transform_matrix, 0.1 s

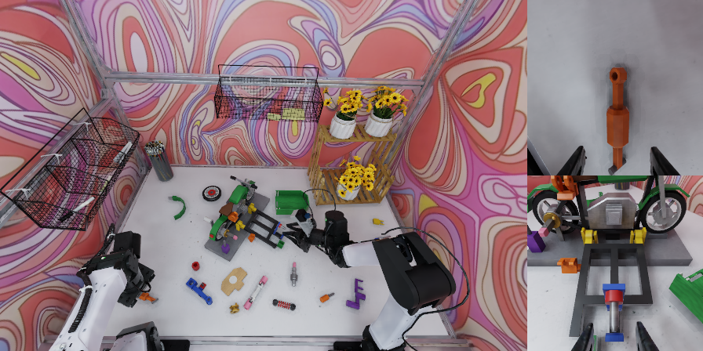R 354 -90 78, 44 83 -35, 88 -47 -1, 31. L 150 381 62, 9 23 -97, 94 -35 0, 49. Camera -90 15 818, 70 -1 -72, 0 -100 2
right matrix: 0.171 0.883 0.437 0.354 0.302 -0.469 0.830 -0.090 0.938 -0.010 -0.347 0.078; gripper: 0.031
left matrix: 0.343 0.935 0.090 0.150 0.905 -0.354 0.235 0.381 0.251 0.001 -0.968 0.062; gripper: 0.049

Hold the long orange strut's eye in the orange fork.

right matrix: 0.171 0.883 0.437 0.354 0.303 -0.469 0.830 -0.090 0.938 -0.010 -0.348 0.078; gripper: 0.032
left matrix: 0.339 0.935 0.105 0.153 0.904 -0.355 0.238 0.383 0.260 0.014 -0.966 0.056; gripper: 0.047
